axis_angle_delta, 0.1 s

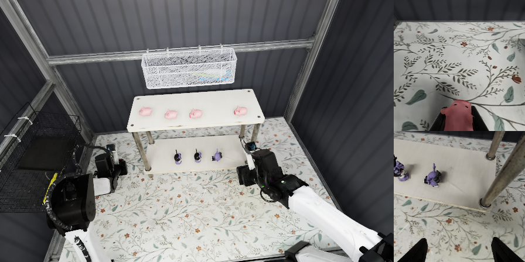R 320 -203 175, 75 13 -65, 18 -98 0, 71. L 506 352 50, 85 2 -53, 3 -100 0, 25. Camera -120 10 874, 69 -4 -72, -10 -99 -4

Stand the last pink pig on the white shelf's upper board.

right position: 0.0 0.0 0.0; gripper: 7.2
left position: -0.1 0.0 1.6; rotation: 0.05 -0.92 -0.40 1.0; gripper: 2.1
